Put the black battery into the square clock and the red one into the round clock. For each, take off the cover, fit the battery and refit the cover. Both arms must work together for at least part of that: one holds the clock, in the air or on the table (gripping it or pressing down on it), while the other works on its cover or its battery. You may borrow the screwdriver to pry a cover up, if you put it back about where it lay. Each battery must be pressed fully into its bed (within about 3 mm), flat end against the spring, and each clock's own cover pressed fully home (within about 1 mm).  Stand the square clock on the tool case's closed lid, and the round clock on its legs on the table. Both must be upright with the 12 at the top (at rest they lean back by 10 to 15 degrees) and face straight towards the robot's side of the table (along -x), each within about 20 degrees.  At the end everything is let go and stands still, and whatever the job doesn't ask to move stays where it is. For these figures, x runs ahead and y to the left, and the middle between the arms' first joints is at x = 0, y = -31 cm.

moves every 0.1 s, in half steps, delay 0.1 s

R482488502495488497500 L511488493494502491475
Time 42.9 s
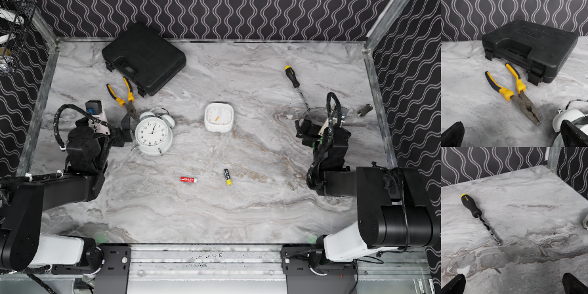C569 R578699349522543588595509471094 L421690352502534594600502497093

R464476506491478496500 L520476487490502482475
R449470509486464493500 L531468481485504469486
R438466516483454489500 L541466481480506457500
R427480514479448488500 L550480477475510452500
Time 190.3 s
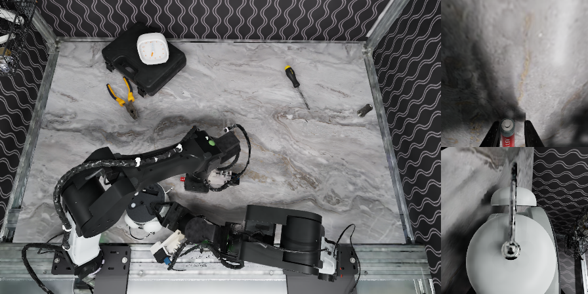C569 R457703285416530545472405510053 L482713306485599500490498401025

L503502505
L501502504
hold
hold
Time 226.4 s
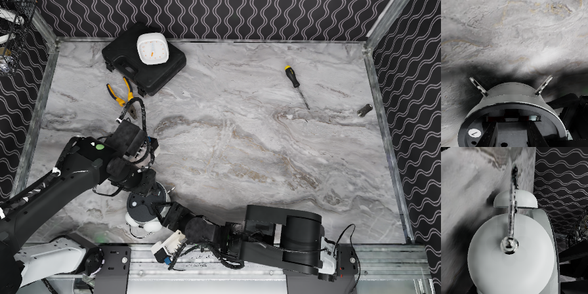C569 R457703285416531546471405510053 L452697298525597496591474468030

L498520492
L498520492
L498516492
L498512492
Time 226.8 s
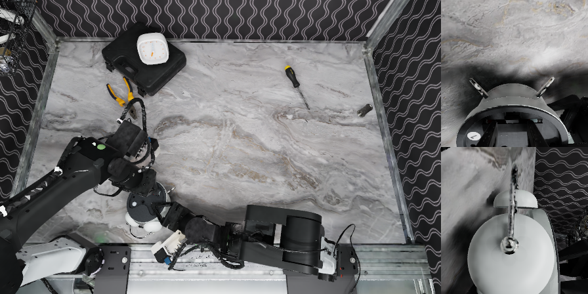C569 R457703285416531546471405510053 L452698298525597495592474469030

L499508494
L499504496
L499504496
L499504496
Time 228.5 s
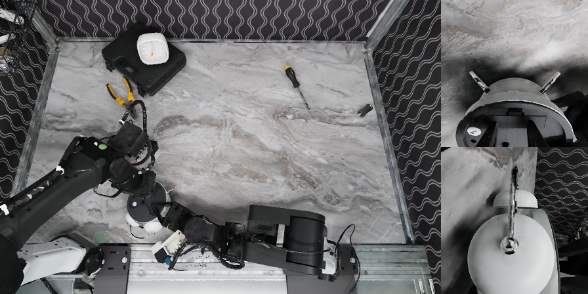C569 R458703285417533546468406510053 L451698296523597492592476471030

R497428503490500510490 L438428534505470497500
R491418504480500519490 L428436537505466497500
R485414505475500526490 L435452529504472499500
R479408507469502534490 L432460527504472499500
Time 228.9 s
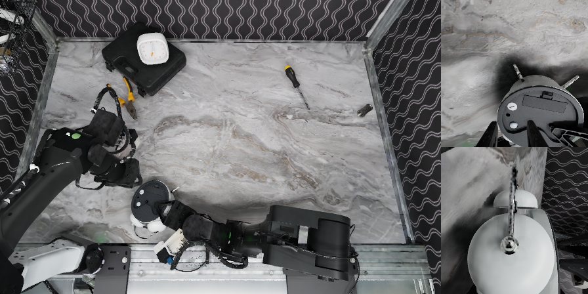C569 R461702285421542544461409515053 L442691301524597497596475488030

R473398506464502539490 L429464532506470499500
R466396505466500540490 L434466535508472498500
R464388504463500545490 L438478536508468498500
R460380505458500548490 L442492535508466498500
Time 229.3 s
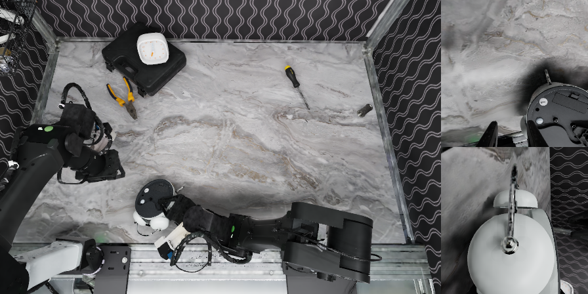C569 R463700286422549539461413531053 L431689305524597501597476506030

R458376505452500552490 L459492528506474499500
R455372508451500554490 L476492522506484499500
R454374506449500556490 L493490514506494499500
R454376504449500556490 L496488511506498499500
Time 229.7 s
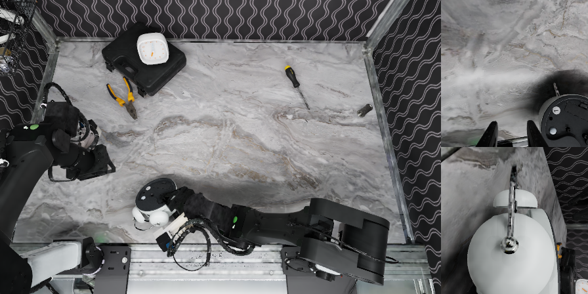C569 R464697288421553531468421553053 L425690308524597505595476517030

R455382502449498556490 L496488509
R455386502449498555490 L495488507
R457392501449496555490 L497490507
R459398499448496553490 L499490506
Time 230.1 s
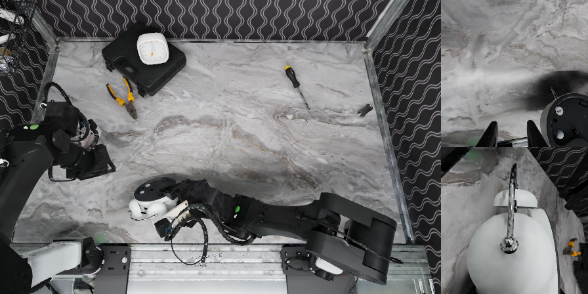C569 R463694290418552523479435573053 L425690308524597505595475517030

R460404497450494552490 L499490506
R460410497450494552490 L499490506
R461418499450494550490 L499490506
R461424500450494550490 L499492506
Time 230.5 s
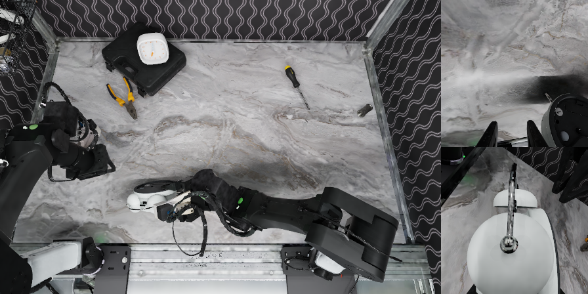C569 R463693291414549514488455588053 L425689309525597506595475517030

R463432500452494550490 L499494504
R467438499451494548490
R471444498451492546490
R475452497450492544490
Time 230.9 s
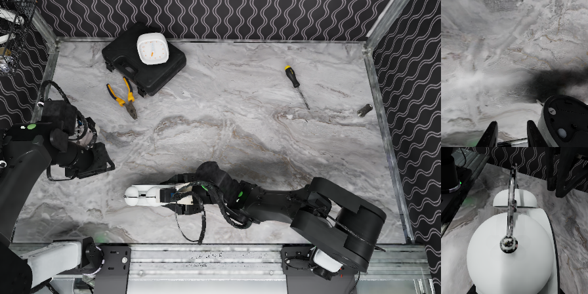C569 R461693293409541506496478598053 L425688309525597507595475517030

R478458495450492542490
R482464492451492540490
R486472491455492537490
R488480490458492534490
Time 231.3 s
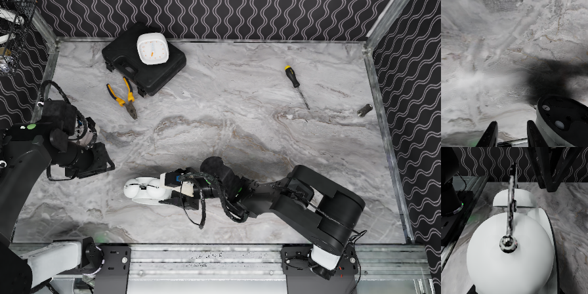C569 R460694294405531499500504600053 L425688309525597507595475517030

R489484488472492529490
R493486487483492524490
R495486485492492518490
R497488486497492515490
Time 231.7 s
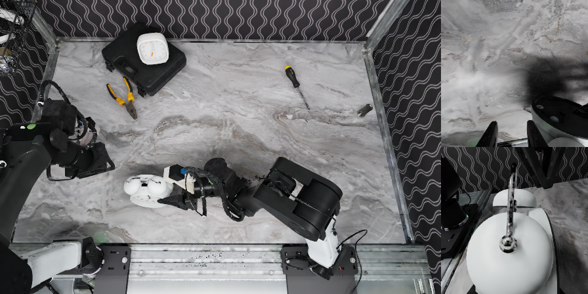C569 R459696295402522496500518598053 L425688309525597507595475517030

R497492488499494513490
R497494488500494510490
R497500488500494510490
R499504488500494508490
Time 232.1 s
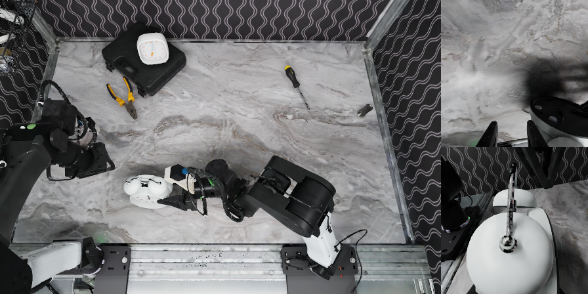C569 R459697294402519495499520598053 L425688309525597507595475517030

R500504490499494506490
R500502490499494504490
R500502490499496504490
R500502490
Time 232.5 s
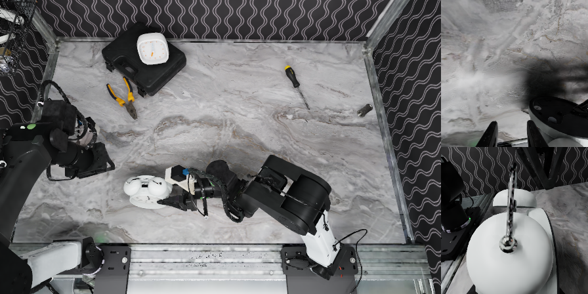C569 R459697294402517495498519598053 L425688309525597507595475517030

R500502490
R500502490
R500502492
R500500492
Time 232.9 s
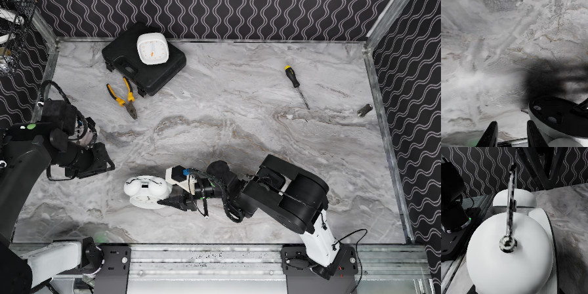C569 R459697294401516495498519598053 L425688309525597507595475517030

R500500492
R500500492
R500500492
R501500494
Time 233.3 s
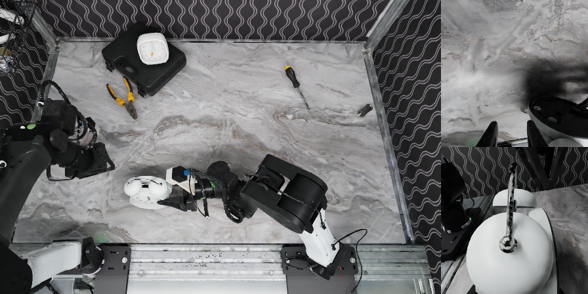C569 R459697294401516494497519598053 L425688309525597507595475517030

R499500494
R499500494
R499500496
hold
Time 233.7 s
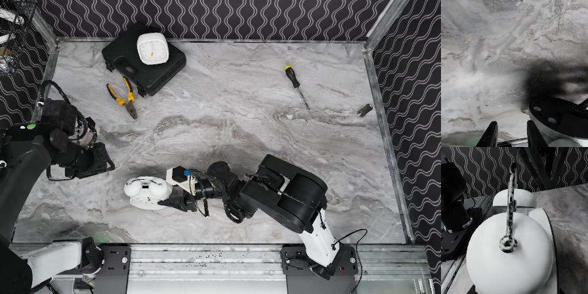C569 R459697294401515494497519598053 L425688309525597507595475517030

hold
hold
hold
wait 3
R500500500500500500526
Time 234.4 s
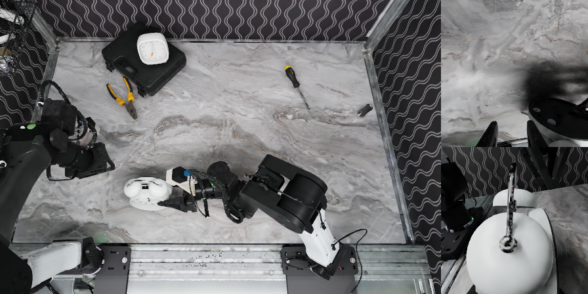C569 R459698293401515493496519598053 L425688309525597507595475517030

R500500500500500500526
R498498500500500500523
R496482511505502505500
R496472517508504508500
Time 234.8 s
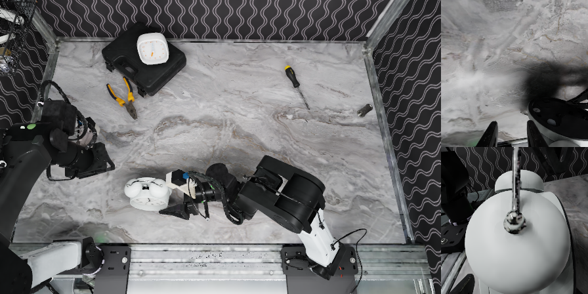C569 R459701291402519490495523597077 L425688309525597507595475517030

R495472515508504508500
R495472515508504508500
R495474515508504508500
R495474513506504509500
R513474511506504507500
R531478511505502505500
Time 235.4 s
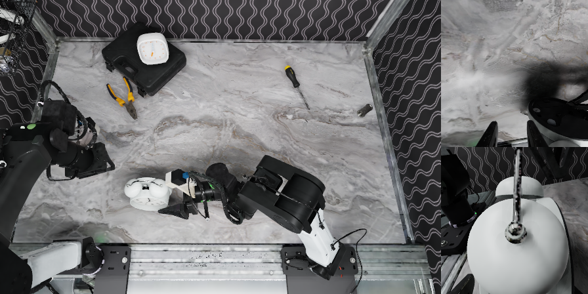C569 R459699292402517491494521598077 L425688309525597507595475517030

R549484509
R556494504
R556496494
R549492491
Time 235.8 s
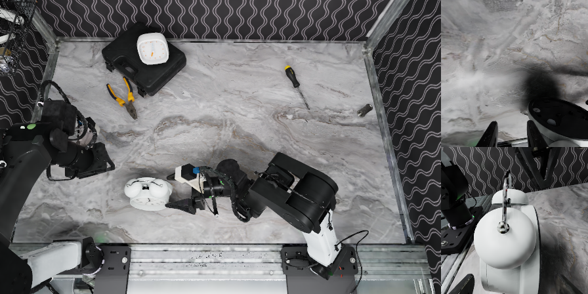C569 R465696295401516494498519598077 L425688309525597507595475517030

R541490489
R543482488
R549480489497494497500
R538490487495494495500
